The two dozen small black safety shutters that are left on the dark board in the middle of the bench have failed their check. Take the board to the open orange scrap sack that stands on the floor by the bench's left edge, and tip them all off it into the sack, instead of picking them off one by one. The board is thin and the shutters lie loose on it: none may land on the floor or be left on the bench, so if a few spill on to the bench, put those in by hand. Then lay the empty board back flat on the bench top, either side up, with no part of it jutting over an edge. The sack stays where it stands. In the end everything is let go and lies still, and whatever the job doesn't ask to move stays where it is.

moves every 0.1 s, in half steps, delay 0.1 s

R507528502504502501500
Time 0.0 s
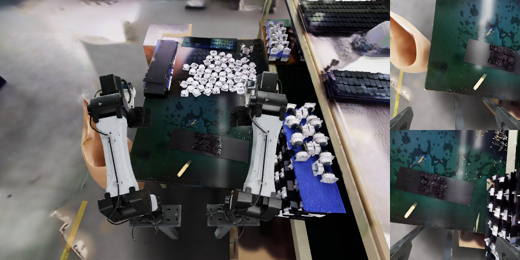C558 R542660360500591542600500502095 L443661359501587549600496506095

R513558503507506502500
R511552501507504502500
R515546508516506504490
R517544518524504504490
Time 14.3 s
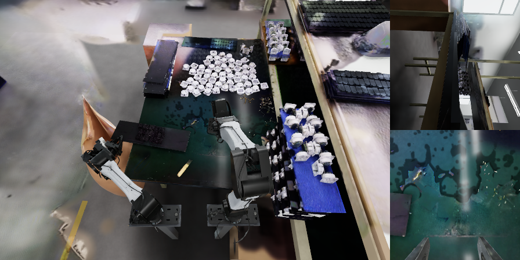C558 R523710386503587549599502489055 L391760401533501594496400502004

R527442507510496491500 L500494500
R521452507512498492500 L500494500
R517454510514498492500 L502486499
R518450514517500493500 L502482499
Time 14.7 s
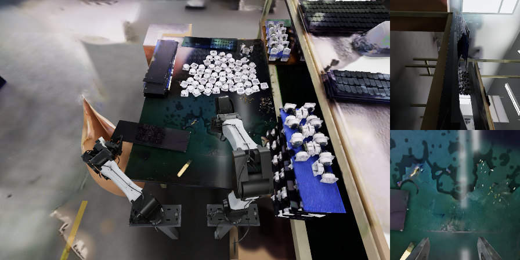C558 R525708385504588546600501491055 L391760401533500594497400501004

R519450516517500493500 L500476500
R519450516517500493500 L495466504
R515456517515500494500 L493460506
R510470512511500495500 L491454507
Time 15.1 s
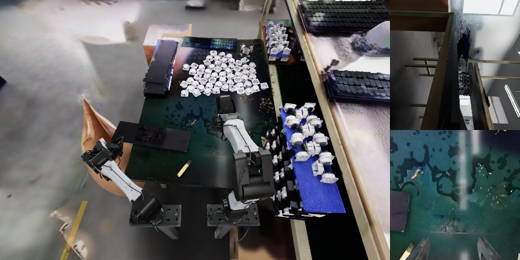C558 R526704386504587550600500492055 L392760400532501595495400502004

R508488508505502496500 L488454510
R507498504 L486456510
R505500503 L488462510
L490468509
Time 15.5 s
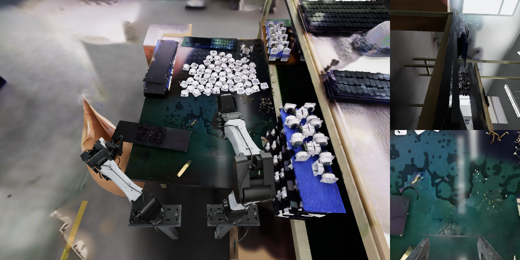C558 R527702387505585552600499492055 L392758400532501595495400502004

L492468508
L492468508
L492472508
L495482505
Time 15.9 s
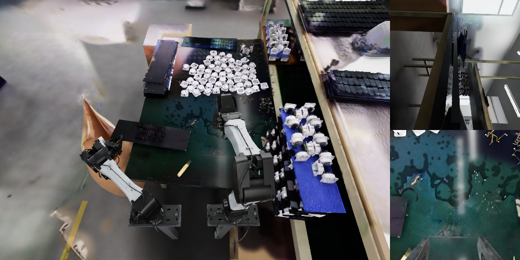C558 R527702387506585553600499491055 L392756400532500595496400502004

L498496501
L502504499
L502504499
L502504499
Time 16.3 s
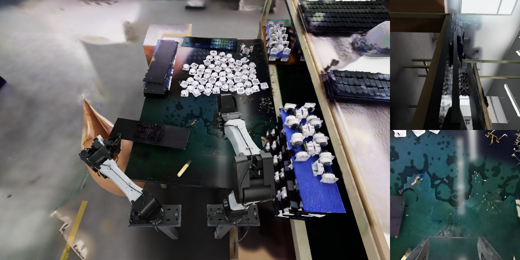C558 R527701387506585553600499491055 L391754401532500595496400501004

hold
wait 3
L486502487498498501497
L472500475498494501497
L451500458498488501497
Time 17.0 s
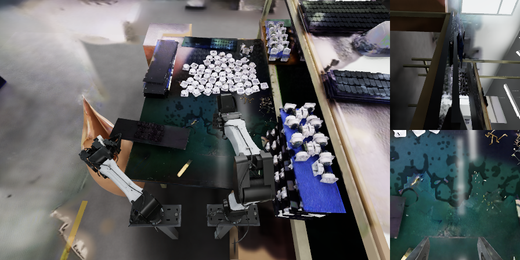C558 R527701387506585553600499491055 L391754400532500595495400502004

L433496444499482502497
L444492455499486504497
L446488457500488506497
L446486457500488506497
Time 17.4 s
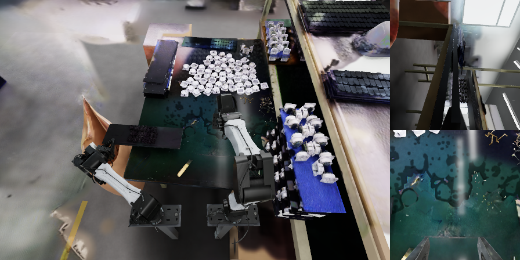C558 R527701387506585553600499491055 L381755392523502597493400504004

L454488463500490506497
L448490456500488506497
L440492448497486505497
L448492456497488505497
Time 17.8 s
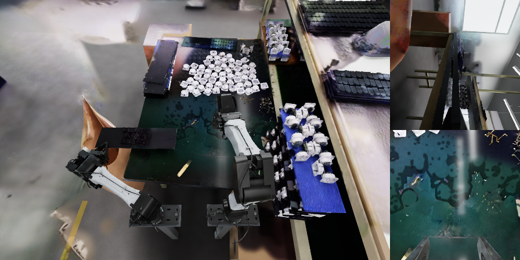C558 R527702387506585553600499491055 L373755386517503599493400504004

L443490453497486505497
L443490452497486505497
L453492459499488504497
L445492453499488504497
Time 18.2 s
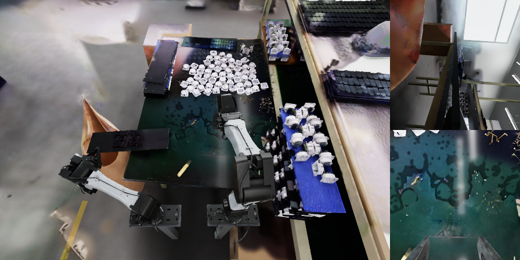C558 R527702387506585553600499491055 L364755378508505600493400505004

L439490451498486507497
L445488459498490507497
L438484457498488509497
L433482454498488509497
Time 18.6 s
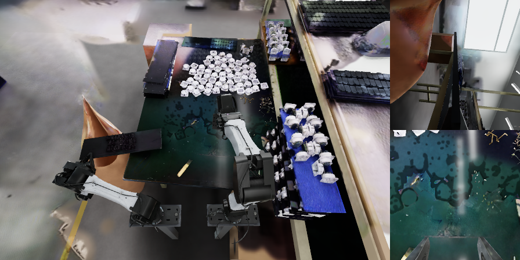C558 R527702387506585553600499491055 L355755370500507600491401507004

L442484462500490508497
L438484455498488509497
L435484452498486507497
L445488459498488507497
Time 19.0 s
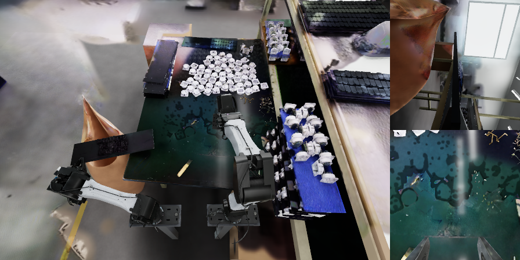C558 R527702387506585553600499491055 L346755363493507599492401507004

L438486455498486507497
L432486450498484507497
L438488457497486505497
L438484457488486501497
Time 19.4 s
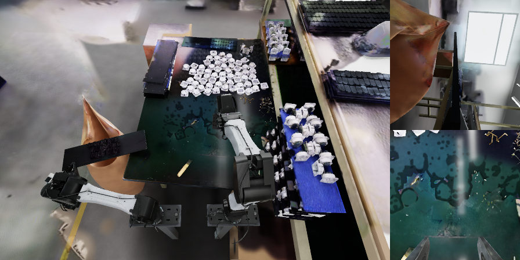C558 R527702387506585553600499491055 L337753355486508599492401507004

L441482460477486498497
L456468477465490493497
L464452491457494493497
L480450503452498491497
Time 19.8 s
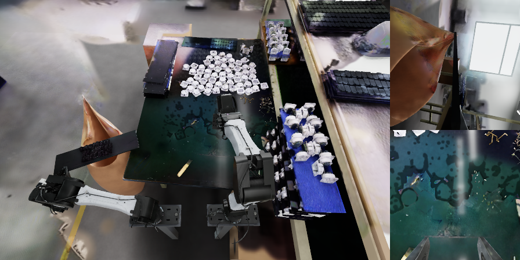C558 R527702387506585553600499491055 L329751350479519596488402517004

L493464506450502485497
L507484510446502478497
L517492516447504473497
L523494514449504475497
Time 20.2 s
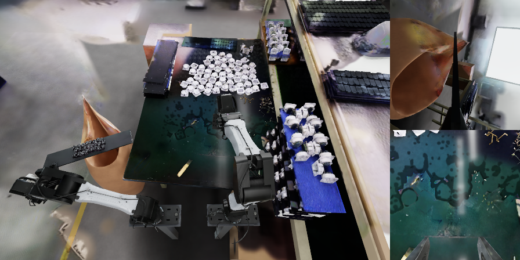C558 R527702387506585553600499491055 L324742350478541589484409538004

L521486509454504477497
L519488501469502484497
L515492496481502491497
L516500491488502495497
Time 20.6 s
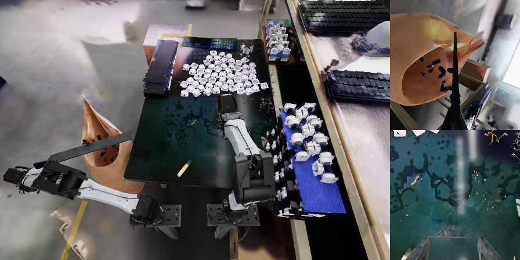C558 R527702387506585553600499491055 L325741353484559579476420555004

L510498493493504498497
L505492496
L502490499
L498488501
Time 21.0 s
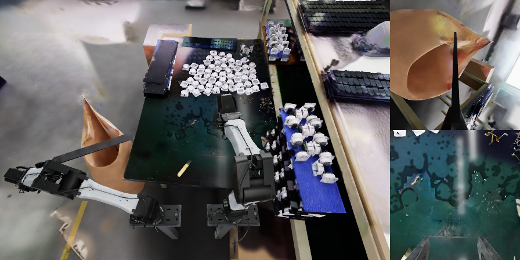C558 R527702387506585553600499491055 L327742352487562577473423558004

L496490501
L498494501
L499494502
L498494501
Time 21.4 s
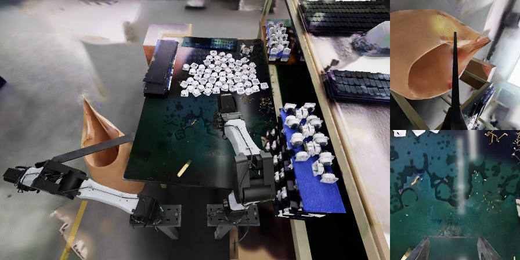C558 R527702387506585553600499491055 L327741352487563577475423558004

L498494501
L499494502
L498494501
hold
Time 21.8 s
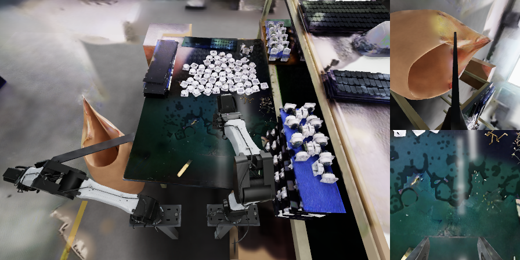C558 R527702387506585553600499491055 L327741352487562577475423558004

hold
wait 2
L523500508
L546500514500504500497
L574504521500508500497
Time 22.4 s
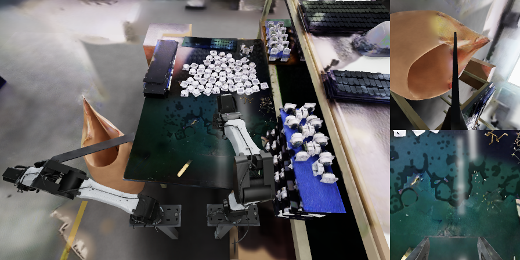C558 R527702387506585553600499491055 L328740352486562577476422558004

L584506526500510500497
L584512526500510500497
L584514524500508500497
L583514523501508502497
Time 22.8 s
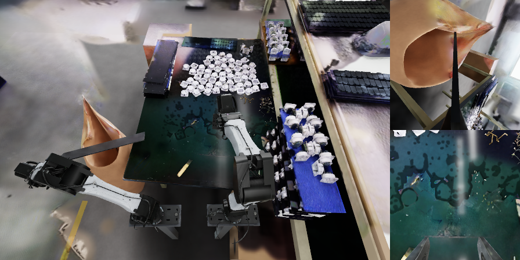C558 R527702387506585553600499491055 L341739356491563577479423560004

L585512522501508502497
L556512516
L556512516501506502497
L563514516500506500497
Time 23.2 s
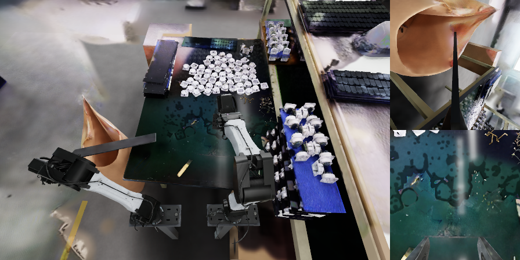C558 R527702387506585553600499491055 L353738359494562578483422561004

L586518518499506496497
L566516515499504496497
L565514517499504496497
L566514515499504498497
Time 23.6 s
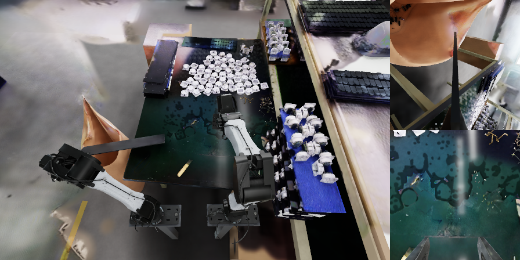C558 R527702387506585553600499491055 L364738362498562578487422561004

L585518516499506496497
L566518513
L564516513499504496497
L566516513499502498497
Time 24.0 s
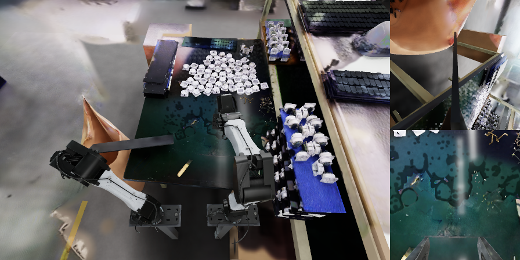C558 R527702387506585553600499491055 L375737365501562579490422562004

L587518513499504496497
L566516513
L562516514499504496497
L564516513499502496497
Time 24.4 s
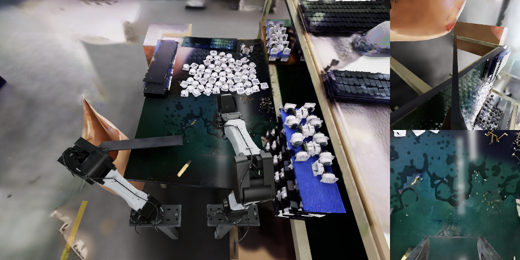C558 R527702387506585553600499491055 L386737368505562579493422562004

L585518514497504497497
L567518510
L563516511499502496497
L563516511499502496497
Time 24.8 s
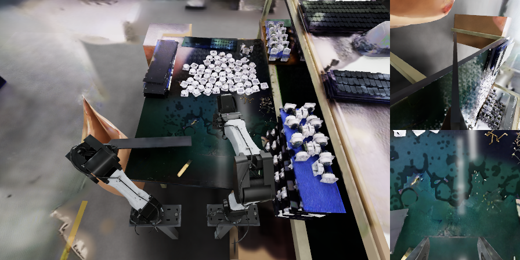C558 R527702387506585553600499491055 L397737372508562578496422562004

L582518510497502497497
L565516509
L563514510497502497497
L561514510497500497497
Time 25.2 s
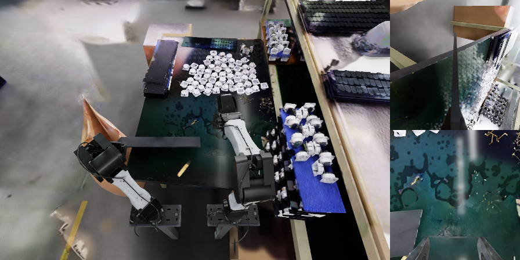C558 R527702387506585553600499491055 L409737374512562578499422562004

L578518512497502497497
L562518506
L560518506497500497497
L563516510497500497497
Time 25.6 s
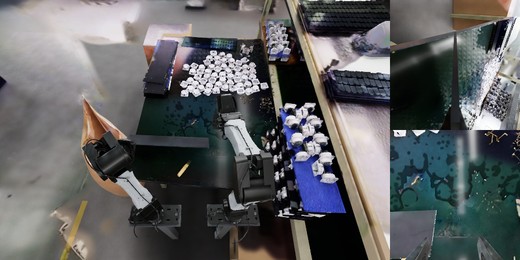C558 R527702387506585553600499491055 L420737377515562577501422562004

L576516512497500497497
L560514508
L554514506497498497497
L558514509498498499497
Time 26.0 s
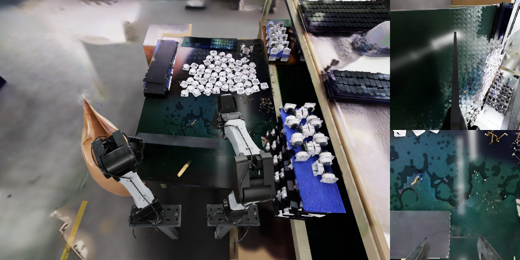C558 R527702387506585553600499491055 L431737380519562576504422562004

L574516511498500499497
L559516504
L551514504498498499497
L554514508498498499497
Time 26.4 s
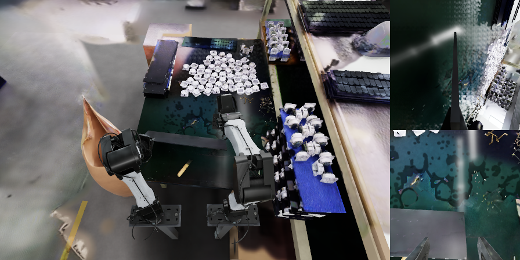C558 R527702387506585553600499491055 L442738383523562575507422562004

L572514511498500499497
L587514513498502499497
L580516511498500499497
L572518511498498499497
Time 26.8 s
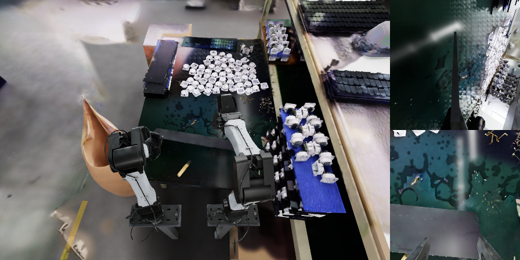C558 R527702387506585553600499491055 L455737386526561574511422561004

L541520505496494499497
L535526505495494497497
L531530506496494499497
L534530509496496499497
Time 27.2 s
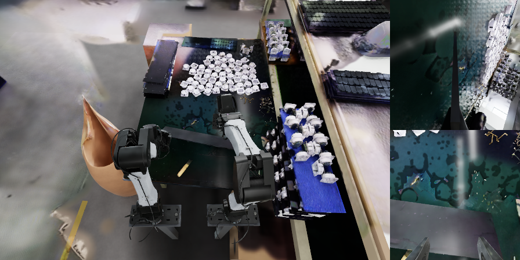C558 R527702387506585553600499491055 L465736388528561574512421560004

L534530509
L525526510
L512526505496494499497
L502532501496494499497
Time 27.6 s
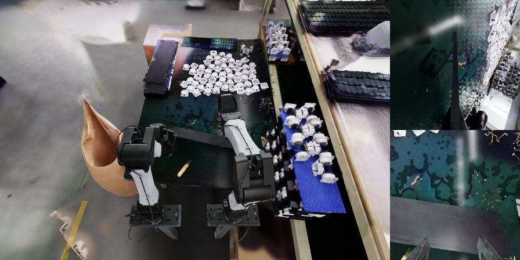C558 R527702387506585553600499491055 L471737389530561573513421560004

L496538501496494499497
L498542499496494499497
L499542498
L500540500
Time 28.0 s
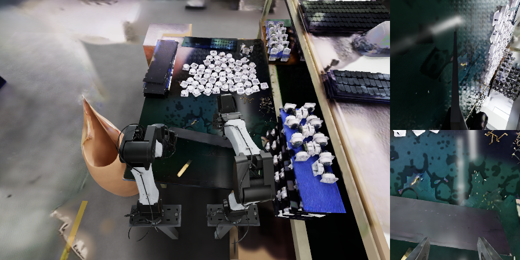C558 R527702387506585553600499491055 L472740390529562573513422561004

L500536500
L499530498
L498524499
L498520499
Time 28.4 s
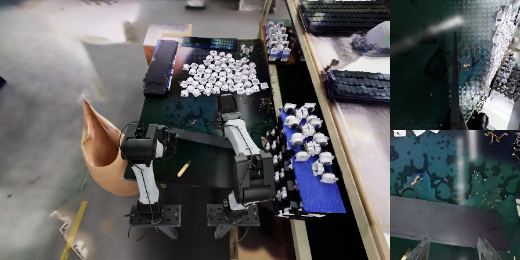C558 R527702387506585553600499491055 L472742390529562573512422561004

L497524497
L497524497
L498522494
L499512496
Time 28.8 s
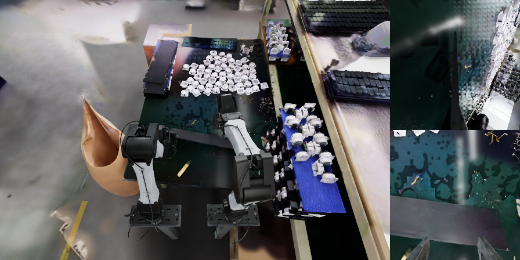C558 R527702387506585553600499491055 L472743390529562573511422562004

L499506496
L499504496
L498506494
L500506494
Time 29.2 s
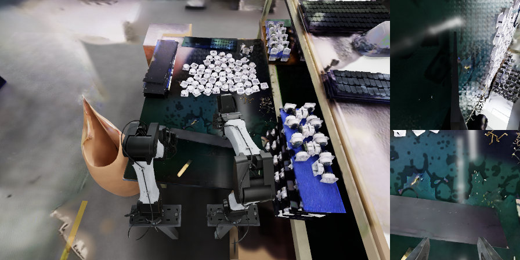C558 R527702387506585553600499491055 L472744390528562573511422561004

L500506494
L500506494
L500506494
L500506494
L499504496
L499504496
L499502498
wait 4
L499510490501502502514
L497518480501502502513
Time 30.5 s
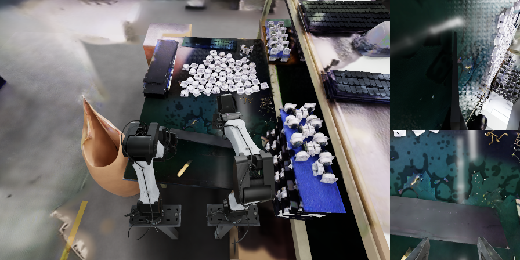C558 R527702387506585553600499491055 L472744390528562573510422562004

L494528471501502502512
L492526471
L489518476508500500505
L490514478510500499500
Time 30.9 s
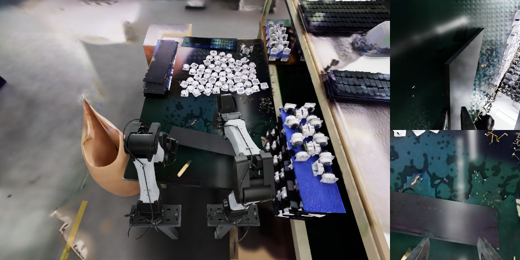C558 R527702387506585553600499491055 L472751382528566570512426566018

L488512480512500499505
L490512480512500499500
L491496474512500499500
L489478468514500498500
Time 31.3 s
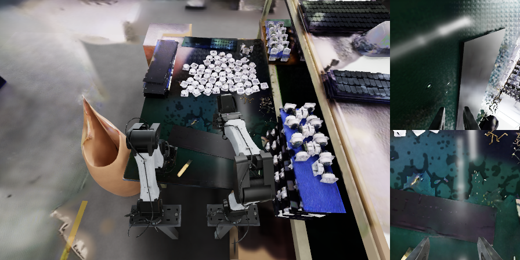C558 R527702387506585553600499491055 L470757375528567569512426567022

L491432482514502498506
L493394498514502498506
L499358517516502498508
L501358510510502497505
